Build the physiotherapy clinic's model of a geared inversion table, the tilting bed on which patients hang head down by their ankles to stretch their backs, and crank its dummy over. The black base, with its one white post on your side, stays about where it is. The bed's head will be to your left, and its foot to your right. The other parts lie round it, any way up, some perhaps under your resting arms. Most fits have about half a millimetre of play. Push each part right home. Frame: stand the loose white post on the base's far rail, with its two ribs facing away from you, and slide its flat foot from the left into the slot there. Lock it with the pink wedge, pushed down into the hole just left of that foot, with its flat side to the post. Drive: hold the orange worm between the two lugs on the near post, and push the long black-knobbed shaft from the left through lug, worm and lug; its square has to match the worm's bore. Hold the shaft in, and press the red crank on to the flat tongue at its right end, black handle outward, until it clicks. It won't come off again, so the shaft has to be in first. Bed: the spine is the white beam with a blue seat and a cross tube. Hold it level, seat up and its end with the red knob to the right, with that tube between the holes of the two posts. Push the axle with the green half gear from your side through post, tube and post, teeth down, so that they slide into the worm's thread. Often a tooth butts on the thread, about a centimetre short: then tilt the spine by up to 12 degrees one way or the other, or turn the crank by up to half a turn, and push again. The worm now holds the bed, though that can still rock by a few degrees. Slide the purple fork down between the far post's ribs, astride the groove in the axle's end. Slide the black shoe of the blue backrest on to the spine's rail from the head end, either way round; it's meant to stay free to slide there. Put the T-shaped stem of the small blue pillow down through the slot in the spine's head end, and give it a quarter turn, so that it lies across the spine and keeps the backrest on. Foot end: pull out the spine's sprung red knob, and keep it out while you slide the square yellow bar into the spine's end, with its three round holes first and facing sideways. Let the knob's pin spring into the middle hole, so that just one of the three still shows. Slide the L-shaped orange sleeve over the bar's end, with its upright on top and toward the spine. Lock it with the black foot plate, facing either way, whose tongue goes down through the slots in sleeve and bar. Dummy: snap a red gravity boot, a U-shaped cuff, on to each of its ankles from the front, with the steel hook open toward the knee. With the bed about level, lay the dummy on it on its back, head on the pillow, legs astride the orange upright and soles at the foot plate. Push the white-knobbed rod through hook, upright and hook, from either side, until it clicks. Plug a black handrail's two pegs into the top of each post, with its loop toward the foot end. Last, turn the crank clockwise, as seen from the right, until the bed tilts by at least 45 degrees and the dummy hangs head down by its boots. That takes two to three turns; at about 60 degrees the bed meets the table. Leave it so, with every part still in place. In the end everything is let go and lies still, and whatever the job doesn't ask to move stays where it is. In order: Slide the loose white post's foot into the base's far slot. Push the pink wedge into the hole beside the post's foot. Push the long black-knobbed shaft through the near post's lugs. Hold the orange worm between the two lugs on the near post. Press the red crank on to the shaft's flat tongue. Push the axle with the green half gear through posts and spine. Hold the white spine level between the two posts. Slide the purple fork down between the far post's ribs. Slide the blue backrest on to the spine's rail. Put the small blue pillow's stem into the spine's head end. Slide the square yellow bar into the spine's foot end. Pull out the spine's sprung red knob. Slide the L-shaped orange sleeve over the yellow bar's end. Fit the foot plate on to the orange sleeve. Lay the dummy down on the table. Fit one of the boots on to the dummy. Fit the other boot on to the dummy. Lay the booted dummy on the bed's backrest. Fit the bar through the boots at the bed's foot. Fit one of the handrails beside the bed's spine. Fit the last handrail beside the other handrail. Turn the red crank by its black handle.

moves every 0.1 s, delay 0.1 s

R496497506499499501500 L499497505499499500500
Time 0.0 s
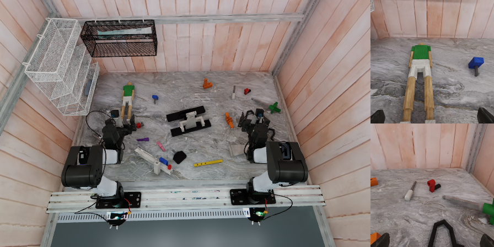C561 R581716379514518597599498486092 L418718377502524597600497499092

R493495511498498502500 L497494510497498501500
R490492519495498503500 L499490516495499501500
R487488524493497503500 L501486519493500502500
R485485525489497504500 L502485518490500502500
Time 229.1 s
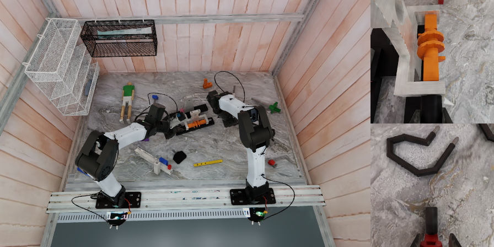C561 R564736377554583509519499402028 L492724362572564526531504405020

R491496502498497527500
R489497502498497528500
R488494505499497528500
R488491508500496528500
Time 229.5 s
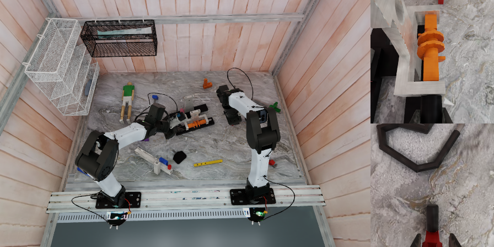C561 R564736377534594506518499402028 L492724362572564526531504405020

R488489504499496528500
R488488501498496528500
R487489501498497529500
R487492500497497529500
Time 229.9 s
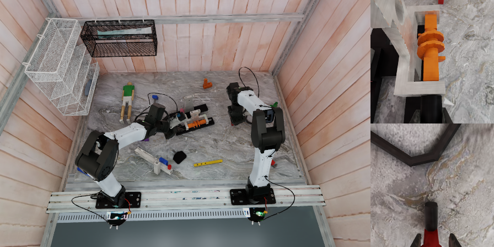C561 R564737377511599500518498402028 L492724362572564526531504405020

R486491501497497529500
R486491502497497529500
R486491502497497529500
R486495500496497529500
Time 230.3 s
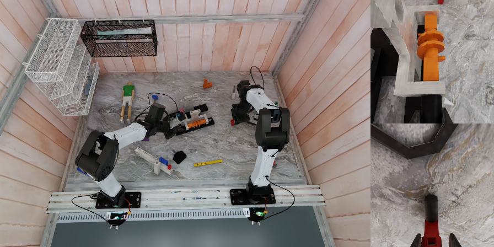C561 R563735377486599497519499402028 L492724362572564526531504405020

R487496498495497528500
R487495498496498528500
R488493500497498525500
R488492499498498523500
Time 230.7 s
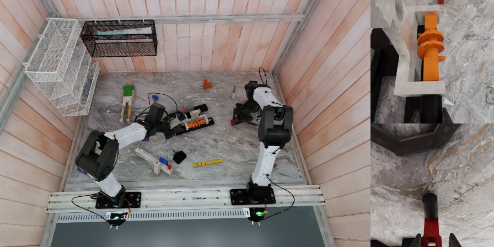C561 R562736377465593491519498402028 L492724362572564526531504405020

R489495501499498516500
R491499501500497509500
R493499502501498506500
R494498503501499505500
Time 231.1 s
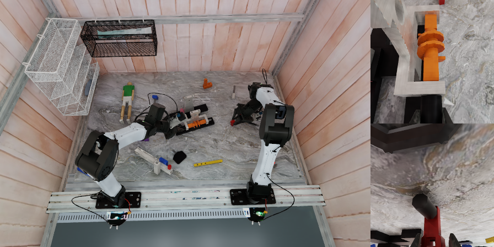C561 R561736376455588489521498402028 L492724362572564526531504405020

R495497503501499504500
R494497503501499504500
R495497503501499504500
R495497503501500504500
R495497503501500504500
R495497503501500504500
R495497502501500504500
R495497503501500504500
R496498502501500504500
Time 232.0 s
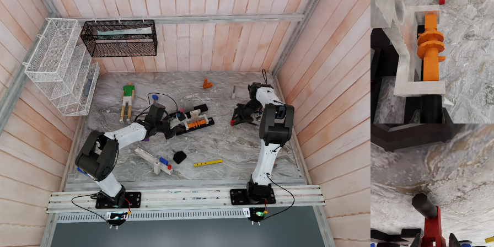C561 R561736376454588489521499402028 L492724362572564526531504405020

R496498502501500503500
R496498502501499503500
R496498502501499503500
R497498502501500503500
R497498502501500503500
R496498502501500503500
R496498502501500503500
R496498502
R497498502
R497498502
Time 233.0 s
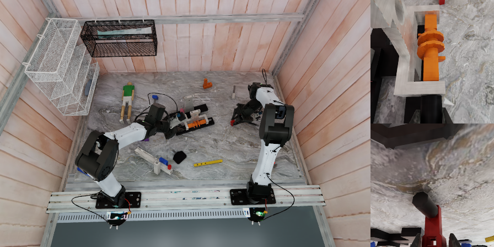C561 R560736377453588489521499402028 L492724362572564526531504405020

R497499502
R498499502
R498499502
R498499502
R498499502
R498499502
R498499502
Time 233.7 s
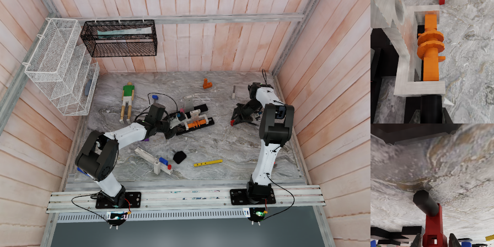C561 R560736377452587489521500402028 L492724362572564526531504405020

hold
hold
hold
hold
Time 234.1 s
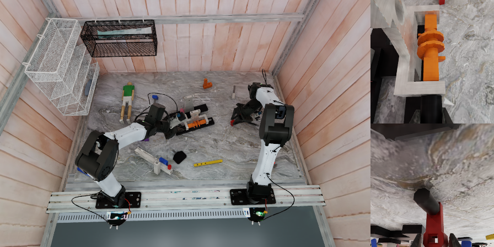C561 R559735377451587490521500402028 L492724362572564526531504405020

R499500500500495500500
R498500499500491500500
R498500498500487500500
R500500494499486500500
R500500492498485499500
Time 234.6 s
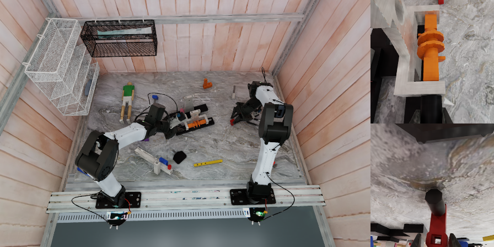C561 R560735379451586488528503404028 L492724362572564526531504405020

R499500490497484498500
R499500490497488498500
R499500490497492498500
R500500490497495498472
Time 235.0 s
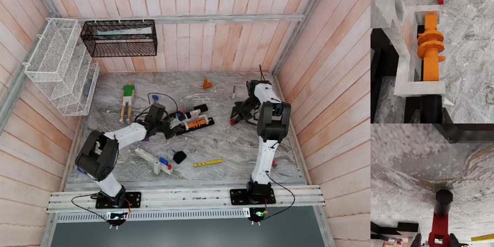C561 R559735379452586483539503408028 L492724362572564526531504405020

R501500492497497498472
R501500494498498498481
R500500494498498498481
R500500495498499498481
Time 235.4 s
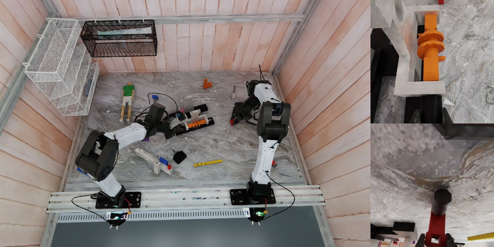C561 R559735378453586481541502409020 L492724362572564526531504405020

R500500495
R500500495
R500500495
R500500495
R500500495
R500500495
R500500496
R500500496
R500500496
R501500496
R500500496
R500500496
R500500496
R501500496
R500500496
R504486498499500499490
R509471500501501500490
R499459502
R488454502502502503490
R467465500503503503490
